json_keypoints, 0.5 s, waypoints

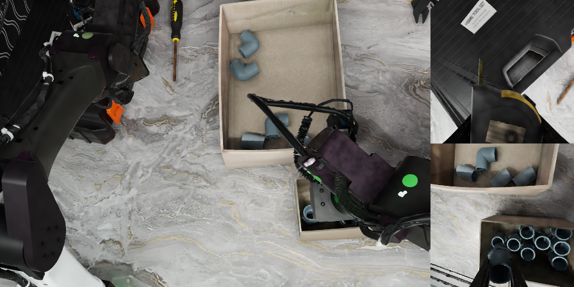R 202 -57 133, 30 25 -92, 16 -96 -21, 23. L 409 324 132, 36 39 -85, 58 -81 -13, 68. Camera -1 -5 868, 35 16 -92, 6 -99 -15
{"right": {"points": [165.8, -87.3, 243.2, 198.8, -36.6, 137.4, 205.8, -77.7, 128.5]}, "left": {"points": [366.7, 277.4, 234.1, 434.7, 289.0, 126.6, 384.0, 359.5, 137.8]}}

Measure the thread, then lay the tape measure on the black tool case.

{"right": {"points": [180.2, -69.6, 212.4, 213.2, -34.5, 101.3, 216.8, -66.0, 97.1]}, "left": {"points": [424.7, 347.1, 228.6, 483.6, 373.9, 122.0, 427.6, 412.0, 122.2]}}
